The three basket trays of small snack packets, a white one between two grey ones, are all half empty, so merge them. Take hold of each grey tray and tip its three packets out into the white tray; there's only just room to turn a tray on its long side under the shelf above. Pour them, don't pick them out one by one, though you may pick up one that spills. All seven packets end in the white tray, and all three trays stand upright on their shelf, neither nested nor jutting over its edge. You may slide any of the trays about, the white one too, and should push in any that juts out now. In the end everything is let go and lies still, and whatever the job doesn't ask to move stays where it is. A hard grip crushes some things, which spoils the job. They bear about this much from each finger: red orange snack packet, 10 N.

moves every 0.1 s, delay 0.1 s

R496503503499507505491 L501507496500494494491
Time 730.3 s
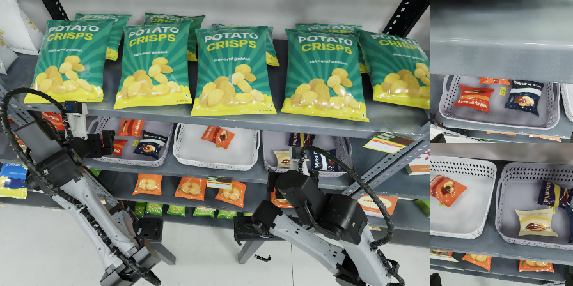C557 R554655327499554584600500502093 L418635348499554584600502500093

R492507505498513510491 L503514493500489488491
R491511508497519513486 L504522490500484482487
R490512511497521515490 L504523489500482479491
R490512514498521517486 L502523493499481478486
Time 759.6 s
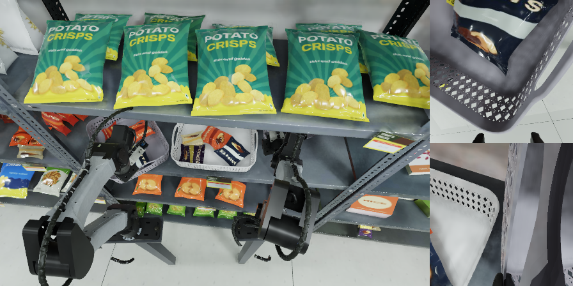C557 R553684379482549585596491526003 L419689343468591526572541445035

R509489475497486486498 L506494502495515512500
R507487479499486487498 L506493503496514510500
R510487478498487485498 L507491504496514511500
R511490476496486484498 L507490505496515511500
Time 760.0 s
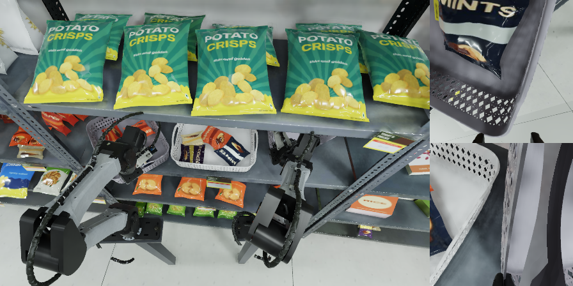C557 R558687369481561577594488532003 L422690344465590526559543432035

R509488481498487486498 L507490505497514510500
R512490479496486485498 L502492503498508507500
R513492476495485483498 L498492502500504505500
R511490483497487485498 L497493502500502504500
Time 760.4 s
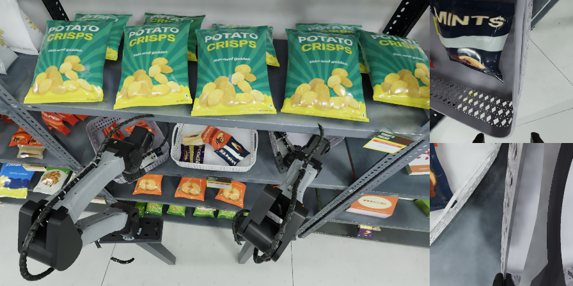C557 R562689360482572567590484542003 L425689344462588527549544425035

R514493480495487484498 L498493502500502503500
R517495476492486483498 L498493502500502503500
R522495473490484481498 L499493502500501503500
R526496472489484479498 L499493502501501503500
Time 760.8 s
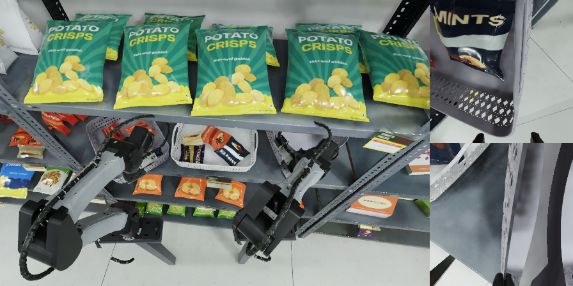C557 R566691350485582555583480552003 L424689344462588527548544424035

R526498475489483478498 L499493502
R527499478489483477498 L498493502
R531499484490483476498 L498493502
R534499489492484475498 L498493502
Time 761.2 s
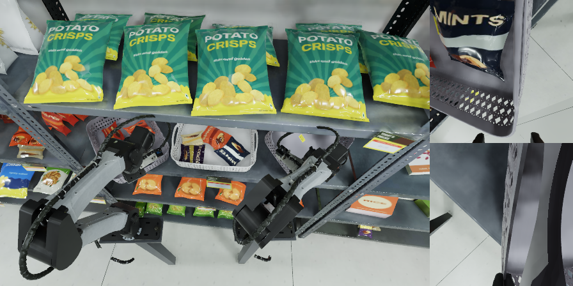C557 R573693340494592539572476565003 L425689344461588527547544424035

R536499493492484475498 L498493502
R536499497493484475498 L498493502
R536500502493483475498 L498493502
R534500507493483476498 L498493502
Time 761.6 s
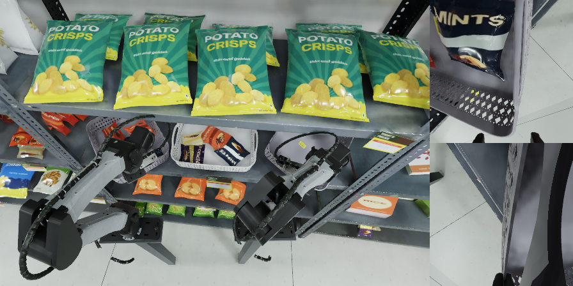C557 R581696335507596527556474579003 L424689344461588527547545424035

R533500516495483478498 L499494501
R530500525496482480498 L500496501
R522505529497485486498
R516507530499488490498
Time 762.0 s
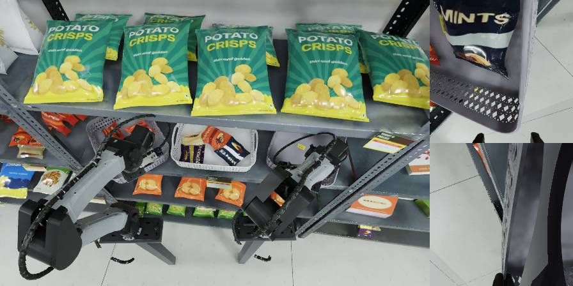C557 R587698336519597518536476590003 L424687345460587528546546424035

R512506529501491493498
R511501525503494494498
R509499520504497496498
R506498515504498497498
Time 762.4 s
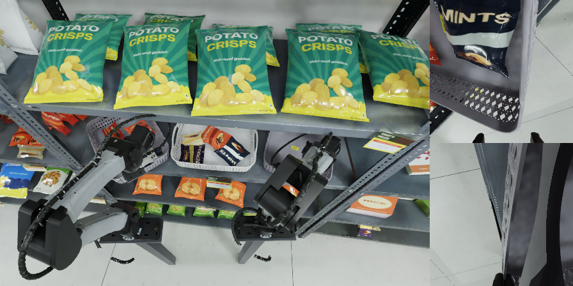C557 R589703340520597513527481595003 L424687345460587528546546424035

R503500512503499499498
R500502510502499500498
R498504508501499501498
R496506507501499503498
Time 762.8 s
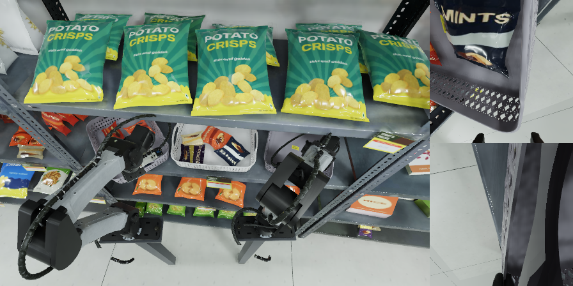C557 R590704341522597513525482595003 L424687345460587528546546424035

R495508505500500503498
R495508505500500503498
R495508504500500503498
R494508503500500503498
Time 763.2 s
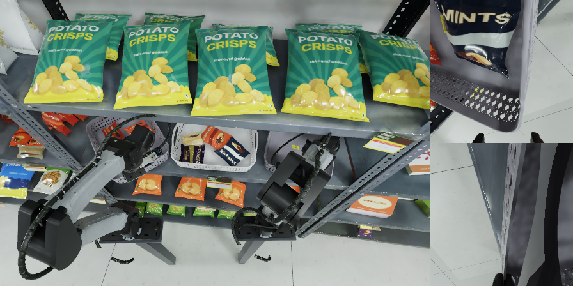C557 R590704341522597513525482595003 L424687345460587528546546424035

R494508502500500503498
R494508502500500503498
R494508502500500503498
R494508502500500503498
R494508502500500503498
R494508502500500503514 L503512503494502495500
R494508502500500503514 L505523505489504491500
R498507509504501503511 L505532507485504489500
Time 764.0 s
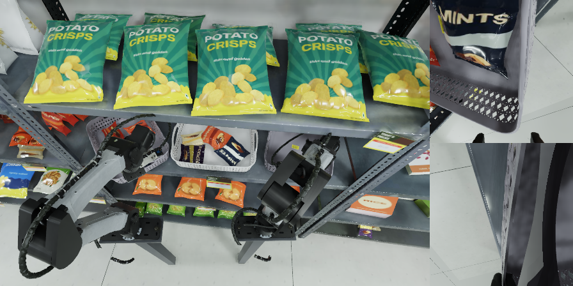C557 R590704342521597513525482595010 L424688345460588526546544423035

R503503514508502501500 L505535508485504487500
R507502516510502500500 L504533507487504488500
R511500516510503499500 L503530505489503488500
R514499516511504498500 L502523503492503490500
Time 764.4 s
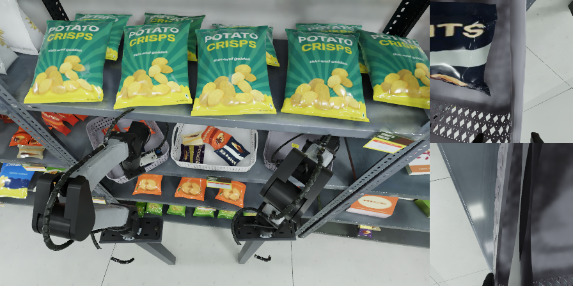C557 R590705346519596519525477594015 L423698347467594510550526418035

R515498516511504497500 L502518501494502492500
R516497516511504497500 L503511499496502494500
R515496515511504498500 L503508498497502496500
R511495506511504499524 L503505497498502497464
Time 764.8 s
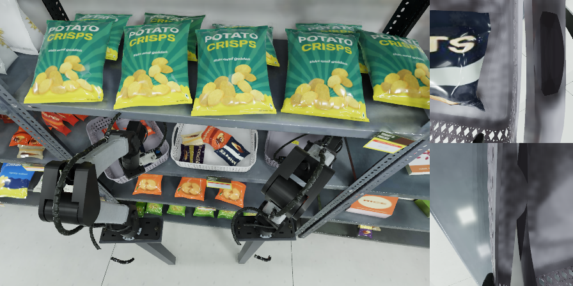C557 R592705350519594527527468591015 L422702348472596505551519416035

R506493498512505499524 L503504497499501497464
R504488491511506497513 L502504497499501497486
R506481488511507493500 L501504498
R509473490511507489500 L501504498
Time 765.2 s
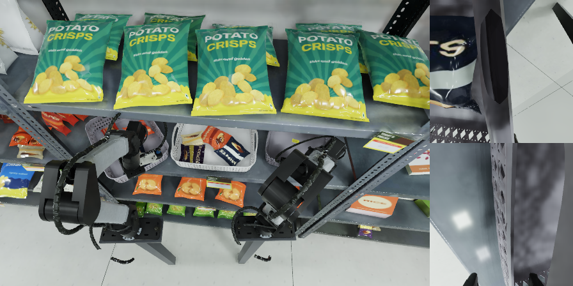C557 R593705348521592534531461586039 L423703347473596504551518416003

R511469491510507487500 L501504498
R511466487509507485500 L501504498
R511465480508509484500 L501504499
R509465472506511484500 L501499502503501496498
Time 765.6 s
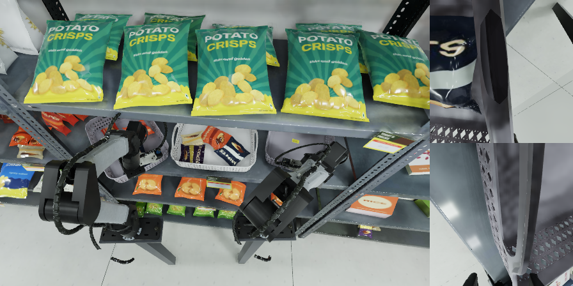C557 R595697345535584541530448580039 L423703347473596504551518416003

R507465468504512485500 L501494505506501495498
R505472471501511488500 L501491506508501495497
R503473470499511490500 L503487507510502493498
R502473468497511491500 L503484508512502492498
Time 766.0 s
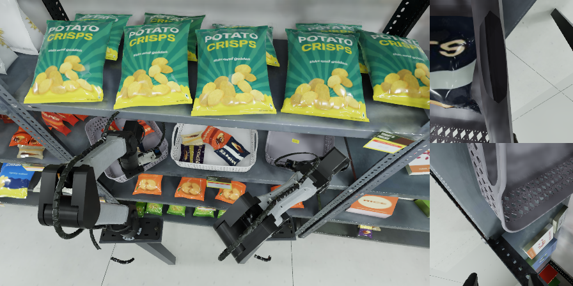C557 R598686337553574542529438573039 L423701347477597506551517416003

R503468466497512490500 L501482510514502492498
R504459467497513489500 L502479508515501490498
R505453469497513488500 L504478505515500488498
R505452469496513489500 L505477503515499486497
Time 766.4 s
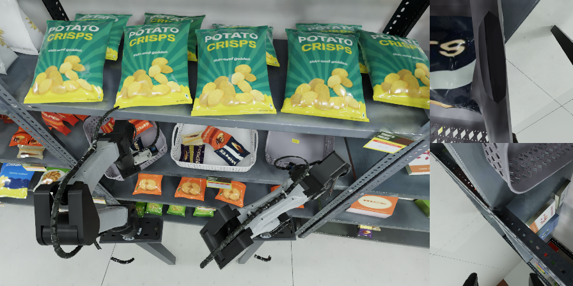C557 R598677328563570534532437571039 L423696347486598514554520418003

R503454468495513490500 L508477502515497486497
R502454467494514490500 L511478503515495487498
R501453468494513490500 L514479503516493488498
R500465475496510492500 L512484506513494491498
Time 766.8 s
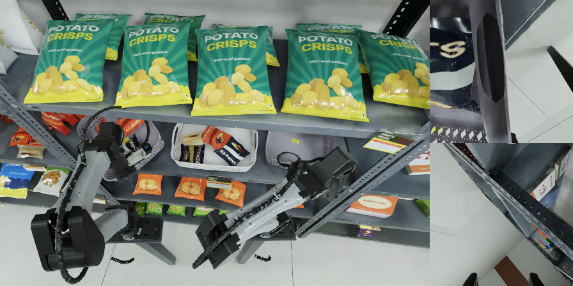C557 R599665321572565524534437569039 L424691344496597523561521423003

R499457471494512491500 L519477508516491492498
R498448466493515490500 L527469509519487492498
R499439465493515488500 L534466511519490493498
R500443467494515488500 L533465515519491493498
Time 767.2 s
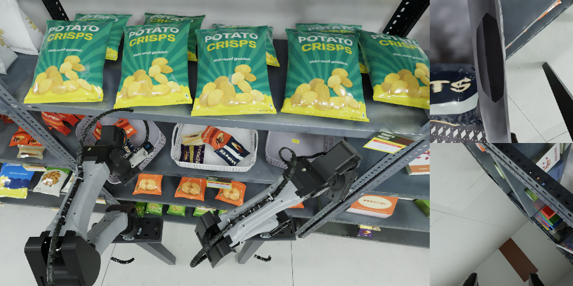C557 R599652313579560512537437568039 L432686341502595531567521429003

R499455471494513491500 L526468518516491495498
R498468477494510494500 L516472520515491496498
R498471481495509494500 L514475520514493497498
R498473483496508494500 L513475520514494498497
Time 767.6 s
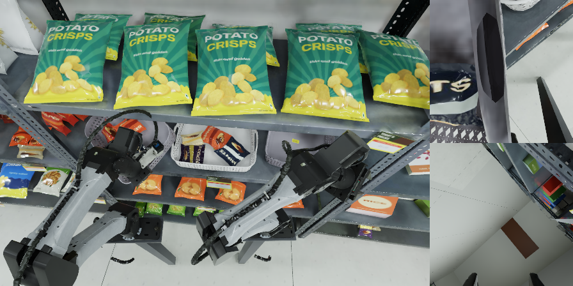C557 R599640307584555502539438567039 L442682340507593535570521431003

R499472484498507494500 L514475520514496499498
R499472486499506493500 L514475520514497498498
R498475488499505494500 L510477520513497498498
R498478489499505494500 L508478520513497499498
